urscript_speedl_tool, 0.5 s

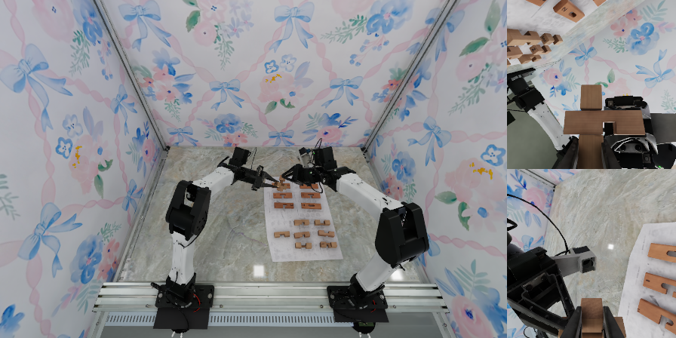R 137 694 527, -73 57 38, 66 72 21, 18. L 94 707 497, 96 23 -18, 28 -50 82, 18. Camera 879, 0 78 63, 100 -1 0

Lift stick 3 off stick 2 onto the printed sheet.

speedl(in_tool([0.000, 0.000, 0.000, 0.00, 0.00, 0.00]), a=5) # right
rq_move(244) # right
speedl(in_tool([-0.014, 0.002, 0.013, 0.00, 0.00, 0.00]), a=5) # left
rq_move(236) # left
